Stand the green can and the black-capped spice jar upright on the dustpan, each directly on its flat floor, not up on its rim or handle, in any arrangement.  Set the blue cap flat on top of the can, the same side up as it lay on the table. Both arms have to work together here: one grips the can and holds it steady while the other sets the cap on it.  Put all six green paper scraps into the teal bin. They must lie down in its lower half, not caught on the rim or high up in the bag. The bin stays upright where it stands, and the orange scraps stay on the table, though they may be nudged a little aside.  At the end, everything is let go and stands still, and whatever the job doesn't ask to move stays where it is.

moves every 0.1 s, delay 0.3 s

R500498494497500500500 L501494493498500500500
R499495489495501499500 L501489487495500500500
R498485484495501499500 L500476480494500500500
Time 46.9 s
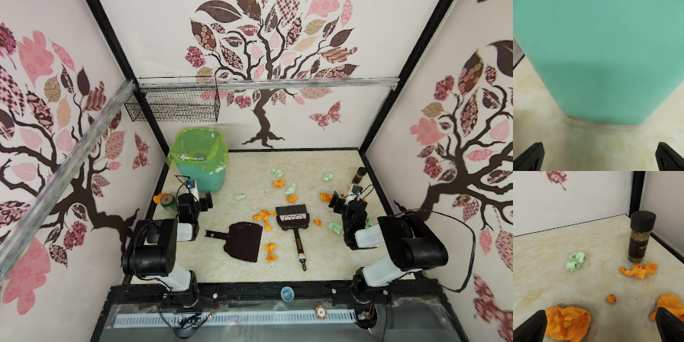C551 R594698374521528594597505477093 L429699379490539592600502510093

R499479482495502499500 L499468477494499500500
R489482491490497498500 L493470477490497499500
R480486502485492497500 L488474478486496499500
R465496530481485495500 L477478478481493498500
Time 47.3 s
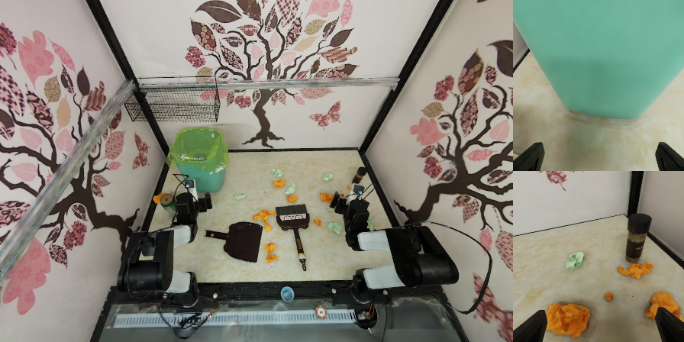C551 R594694371521529593597504476093 L429695375490542590600502510093

R453504551480480494500 L472482475477491497500
R444518558476476494495 L464492469470488494500
R441526554474475494495 L460501464466486492500
R438522547475474494494 L458513466469486491500
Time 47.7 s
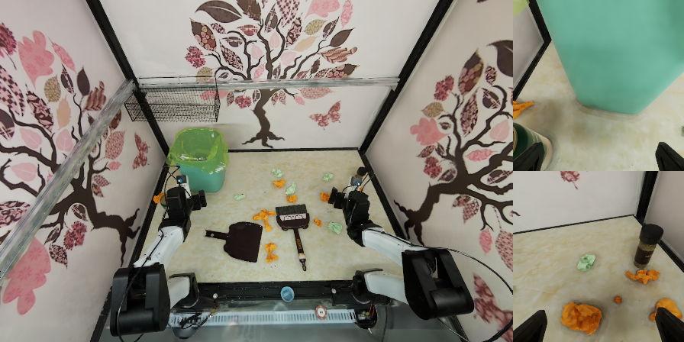C551 R588687376515538591599500484093 L424684369486550585599502516093

R435520543475474495500 L461524470472487491500
R432521536475474495500 L472524477479490492500
R430522530475474495500 L479514485486493495500
R432522523475476496500 L489500495495497498500
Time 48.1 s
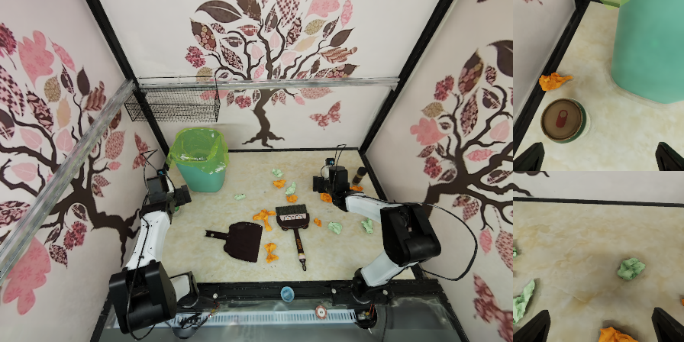C551 R571693396497559581599493509087 L409681363476571566594501533093

R435521518476477496500 L493492501500499500500
R441518511478480497495 L498492503
R446517506480481497495 L499493503
R456514502484485497500 L499493503
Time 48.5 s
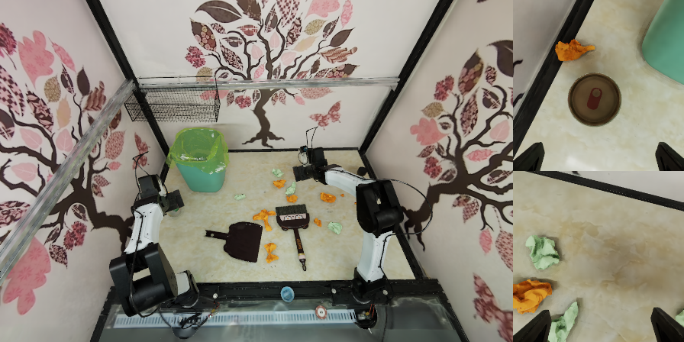C551 R549698411481574564594494534086 L403688358476582552591501541093

R463510501487487498500 L499493503
R475507498491491499500 L499493503
R482503499494494499500 L499493503
R490502497496496499500 L499493503
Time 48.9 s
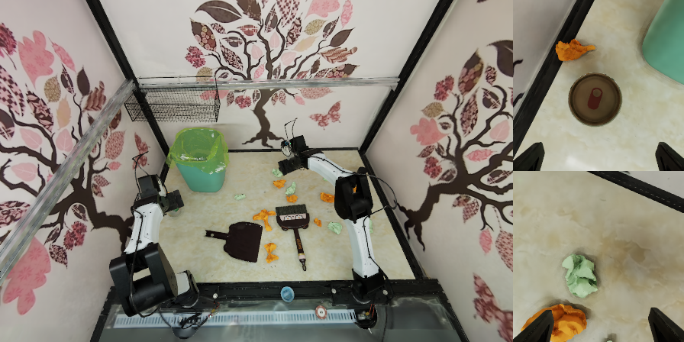C551 R532701420473582550587498550082 L403688358476582552591501541093

R494501499498498500500 L499494502
R495502497 L499496501
R495502497 L500498500
R495501497
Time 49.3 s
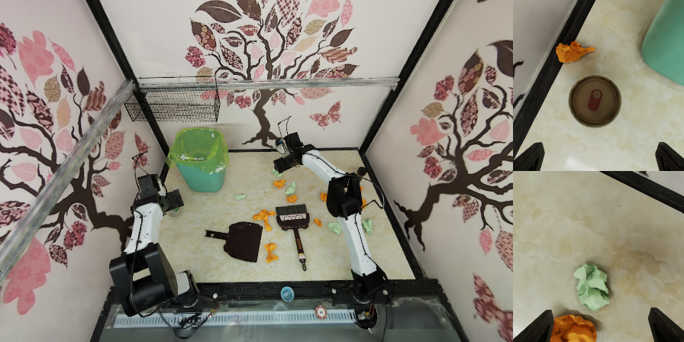C551 R528702422471584546585500553082 L402687359475581553591501541093

R495501497
R495501497
R495501497
R495501497
R495501497
R496500498
R497500499
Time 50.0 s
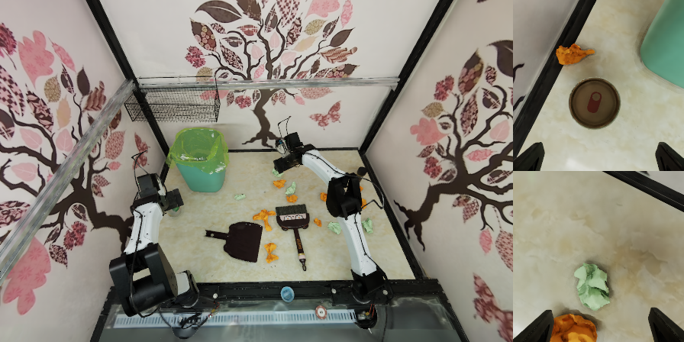C551 R528702422471584545584500554082 L402686359475581553591501541093

hold
hold
hold
R493507506503499501500 L493504508503500502500
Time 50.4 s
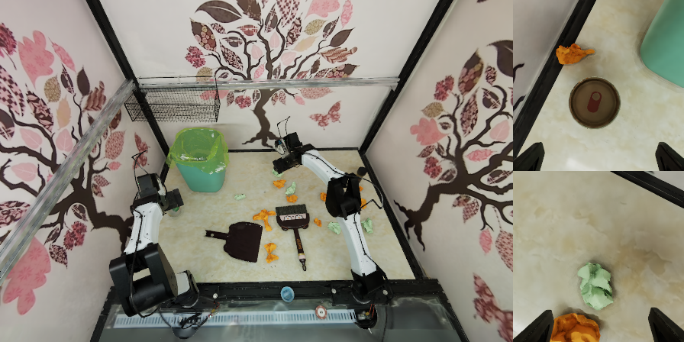C551 R527702421471585544584501554082 L402686359475581553591501540093

R488514513506500502500 L486509517505499503500
R485528516507500502500 L484519524506499503500
R485539516506500502500 L485530526504499502500
R491540511503500500500 L489535523503500502500
R496536508501501500500 L491536520
R501526503499501499500 L494535512499500500500
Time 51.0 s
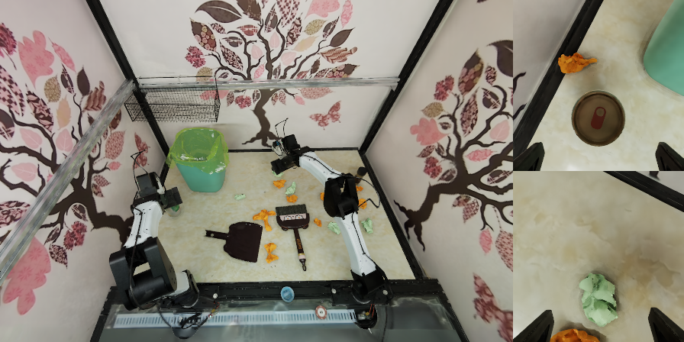C551 R524707424469583547583500555082 L399688363474579555591502541093

R503519500498501499500 L498534505496500498500
R503511500 L500525501496500498500
R502506501 L501516499
R502503501 L501510500
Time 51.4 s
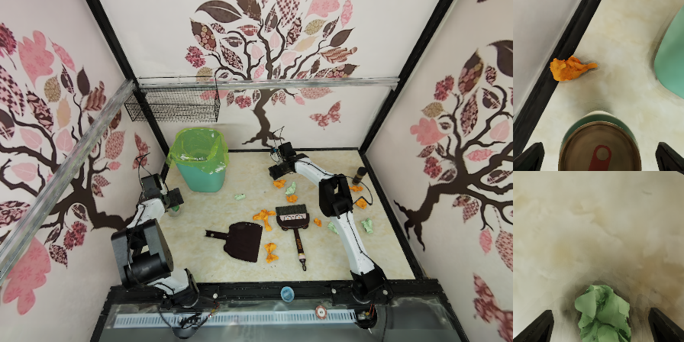C551 R522718425469584545583500556082 L397698368474580554591502541093

R502501502 L501508500
R502501502 L501508500
R502501502 L501508500
R502501502 L501508500
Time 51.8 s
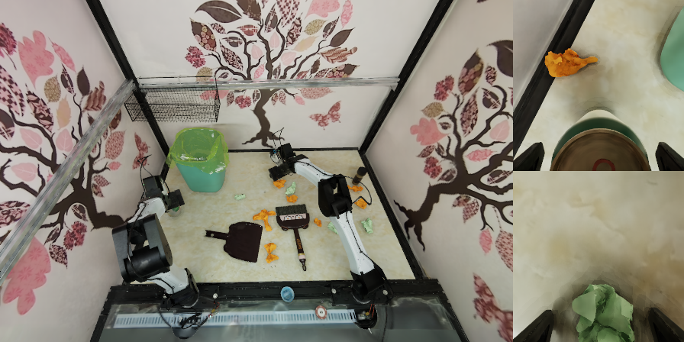C551 R522720424470584544583500556082 L397701368475581552591502541093

R502501502 L501508500
R502501502 L501508499
R502501502 L501508498
R502501501 L501506497
R502501502 L501504498
R502501502 L501502499
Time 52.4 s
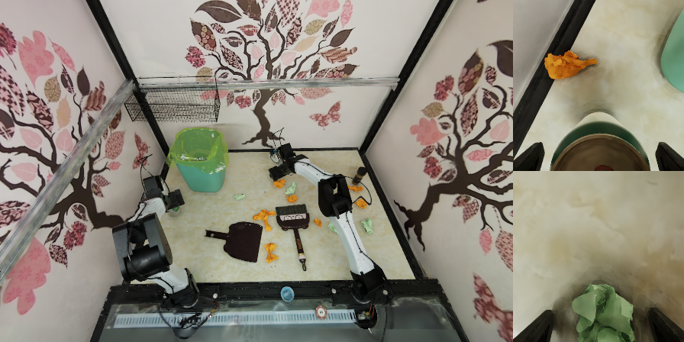C551 R522720424470584544583501556082 L396702369475581553591502541093

R502501501 L501502498
R502501501 L501502498
R502501501 L501503498
R502501501 L501503498
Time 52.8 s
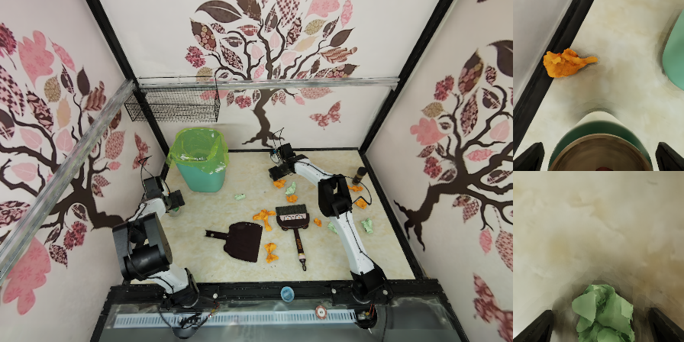C551 R522720424470584544583500556082 L397703368475581553591502541093

R502501501 L501502498
R502501501 L501502498
R502502500 L501502498
R502502500 L501502498
R503502500 L501502498
R503505500499501499460 L501502499500500500461
R503508499499501499460 L501501500500500500461
R502508500499501499460 L500500500500500500480
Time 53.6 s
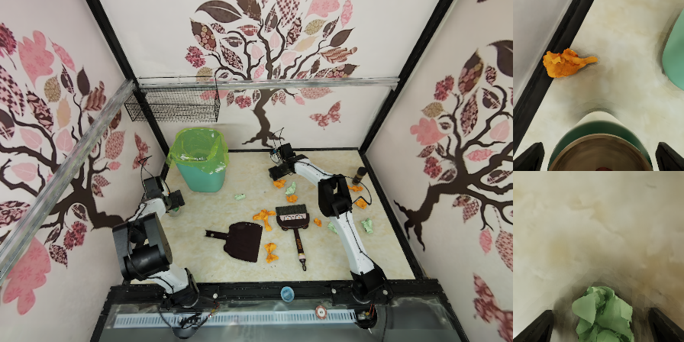C551 R522720425469584545583500556082 L397703368475581553591502541093

R502507500500501499460 L500500499500499500490
R502504500500501499468 L501488496499499500490
R503501499500501499468 L503476493497499499490
R504486496499501499468 L514460491496502499490
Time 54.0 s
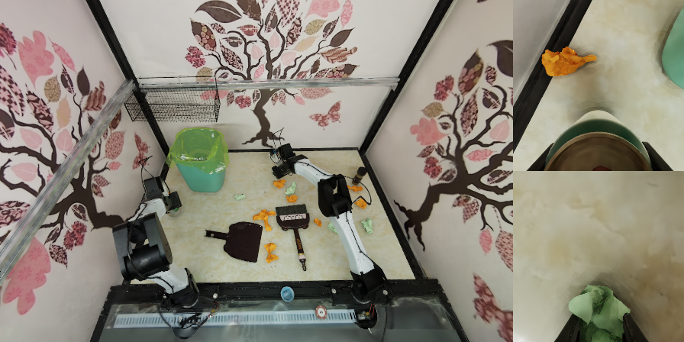C551 R522720425469584545583500556034 L397703368475581553591502541065

R505471493 L524445492497505499490
R507453487497502498490 L544442500503512501490
R508436482495504497490 L560445507509518503490
R497426474495517498490 L572459501510522503490
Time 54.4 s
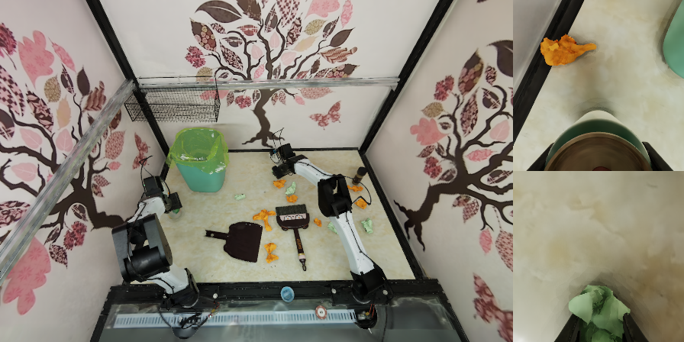C551 R522720425469584545583500556034 L399702365478586547592501540065

R486422467497529498490 L576472492508524502490
R470437456499537500490 L576482480505524501490
R461455451502542501490 L576485476504525501490
R463474453506543504490 L575483475505527501490
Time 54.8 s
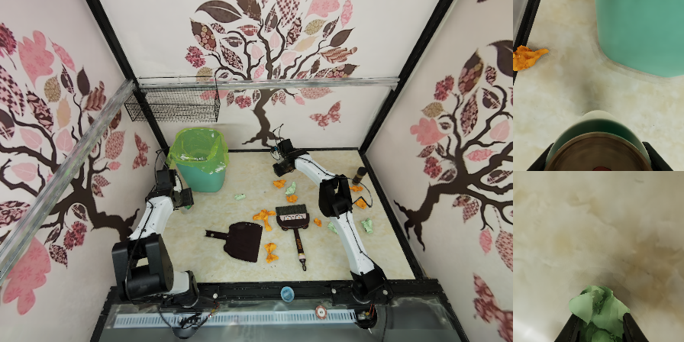C551 R523712421476588542587501549034 L419690365488584553598501520065

R468483460510544506490 L574481476506527500490
R480499475512535506490 L573482475506528499490
R485507491514526508490 L573483474506529499490
R496517501511515505490 L572484473507528498490
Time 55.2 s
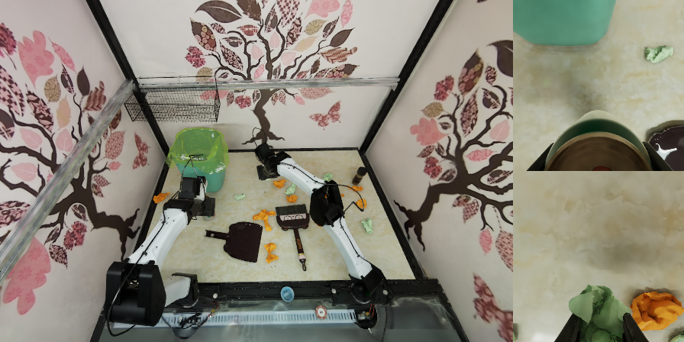C551 R505704405490588547598501519034 L446690355505584554599501489065

R502518507508509504490 L571485472508528497490
R504508510507505503490 L557495483511521495490
R505506507505504501490 L544505495513514493490
R508502504503503499490 L524511507512506493490
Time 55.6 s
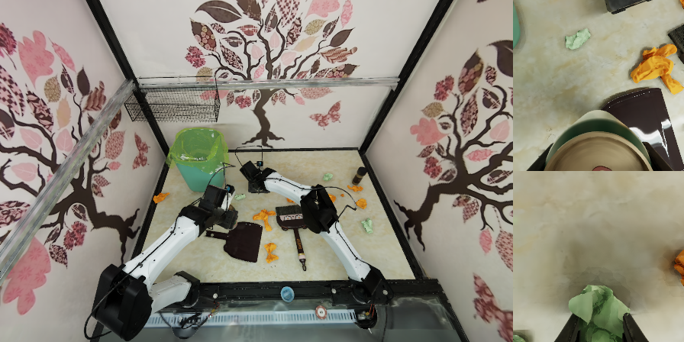C551 R498716397499585552600502499034 L470690344524584548589501455065

R509499503502503498490 L514510515511501493490
R511499501501503496490 L509506514508499495490
R513499499500503495490 L505505509506499497490
R513499499500503495490 L505498508505499497490
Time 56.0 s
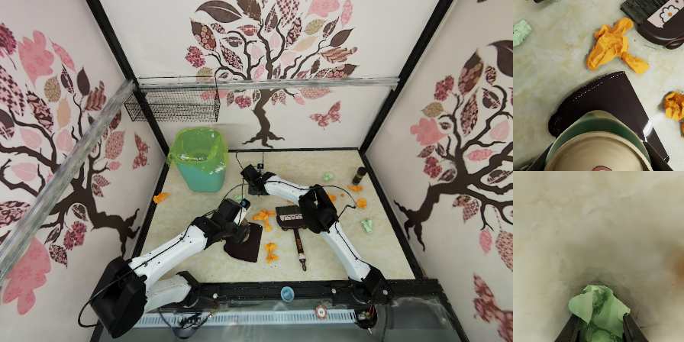C551 R498719397497584554600505498034 L480699336532584543580501440065

R513499499500502496490 L504497506504499498490
R512499500500502496490 L502497505503499499490
R512499500500502496490 L502497504
R510496501501502497490 L502497504
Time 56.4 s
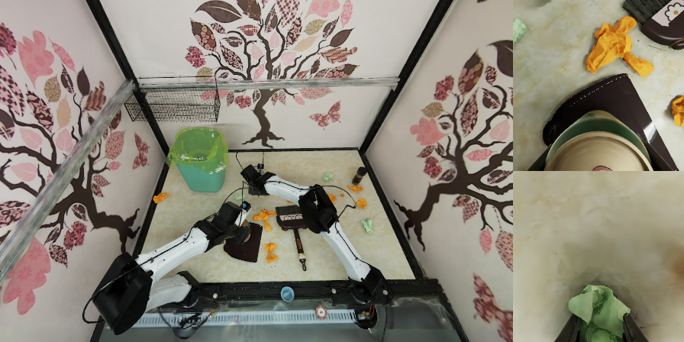C551 R498719397498584554600504498034 L481702338533583546580501440065

R510496501501502497490 L502497504
R511496501501502496490 L502497504
R510496501501502497490 L502497504
R510496501501502497490 L502497504
R511496501501502496490 L501497503
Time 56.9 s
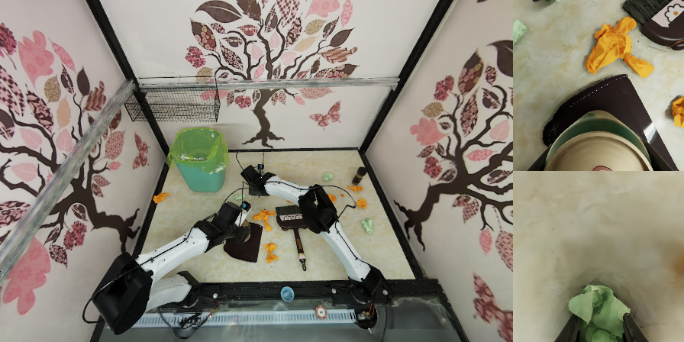C551 R498720397498585553600504498034 L481702338533582546580501440065

R510496501501502497490 L501497503
R510496501501502497490 L501497503
R510496501501502497490 L501497502
R510496501501502497490 L501497503
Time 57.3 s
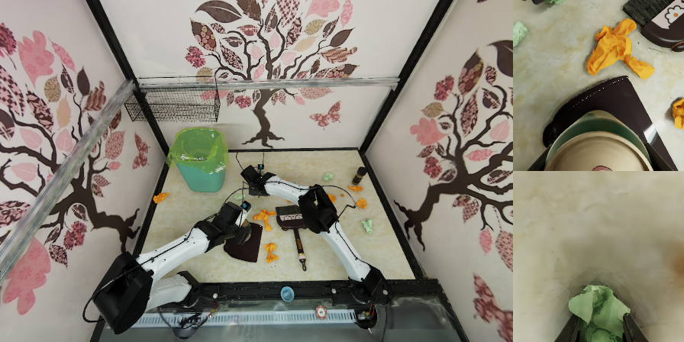C551 R498720397498585553600504498034 L481703338533582547580501441065

R510496501501502497490 L501497502
R509495502501502497490 L501497502
R508495501500502498490 L501497502
R506495501 L501497502
R504495500 L501497502
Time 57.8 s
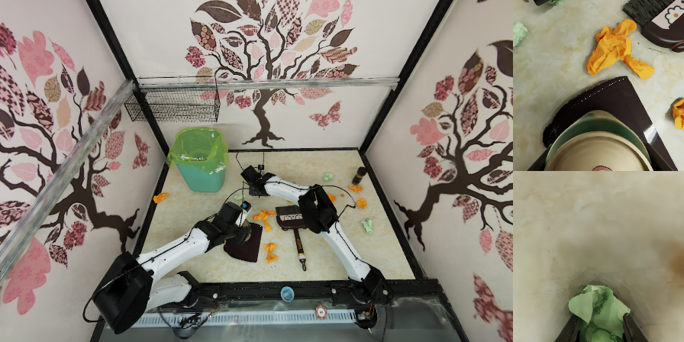C551 R499720397500584554600502497034 L481703338533582547580501441065

R503494499 L500497502
R503494499 L500497502
R502495499 L500498502
R503494500 L500498502
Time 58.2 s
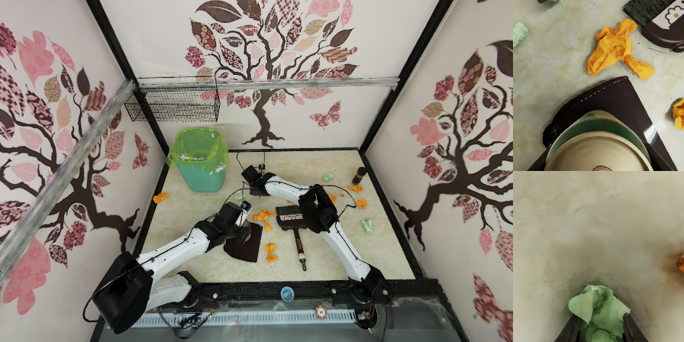C551 R500720397501584554600501496034 L481703338533582547581501441065

R503494500 L500497502
R502494499 L500497502
R502494499 L500497502
R502494500 L501497502
R502494500 L501497502
R502494500500501500530 L501497503501500499528
R502494501500501500530 L502496504502500499528
R502493500500501500525 L500497502501500499519
R501493500 L498500499
R502479496 L489492487496500503500
R503466492499501499500 L481484476494500504500
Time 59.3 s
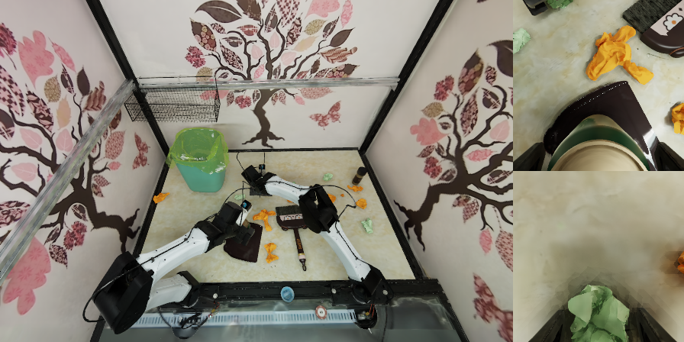C551 R501720397501584554600501496062 L482702339534580549581501441091

R504449486498500498500 L474470464493501505500
R503432484 L470460458492501506500
R490421486503493511500 L473455447493506506500
R476418486506486522500 L475457436492510507500
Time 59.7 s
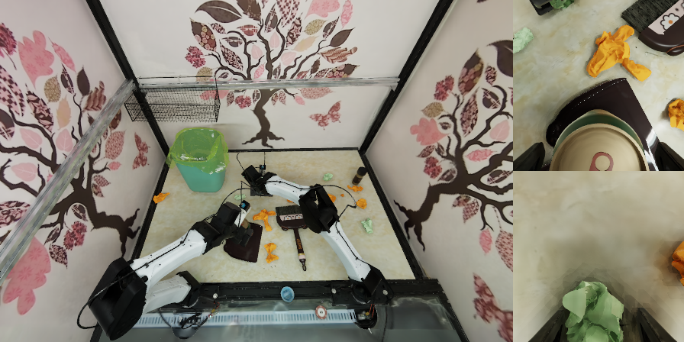C551 R502720396503586552600499495062 L480698337534580549581501441092

R471434480507478529506 L488465426494520506495
R467452479508472532506 L497469423496527504495
R469466475510467533507 L531489438501532498492
R470468474512464535500 L560504456506533492495
